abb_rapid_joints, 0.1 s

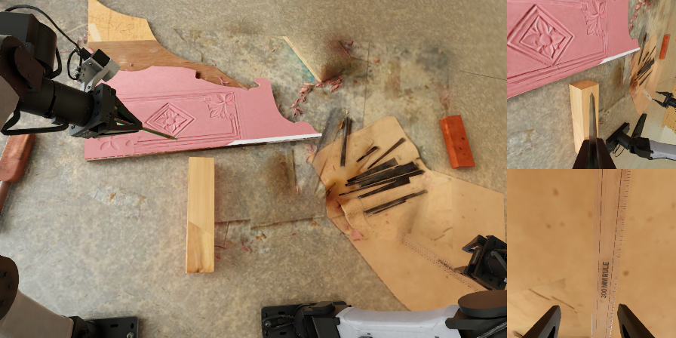R joints -75 120 93 -58 0 50, 110 -633 56, 3 -7 -100, -82 57 -7, 55. L joints 1 113 104 -77 43 -2, 392 123 191, 5 -67 -74, 0 -74 67, 7. Camera 152 -24 712, 28 -14 -95, -4 -99 14
T_ROB_R: MoveAbsJ [-75.4,119.6,93.2,-58.3,0.3,49.7], vmax, fine, tool0;
T_ROB_R: g_MoveTo 54.6;
T_ROB_L: MoveAbsJ [0.8,113.2,104.3,-76.8,43.2,-1.8], vmax, fine, tool0;
T_ROB_L: g_MoveTo 7.4;

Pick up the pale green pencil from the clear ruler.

T_ROB_R: MoveAbsJ [-75.5,120.5,92.6,-61.3,0.7,49.7], vmax, fine, tool0;
T_ROB_R: g_MoveTo 54.8;
T_ROB_L: g_MoveTo 0.0;
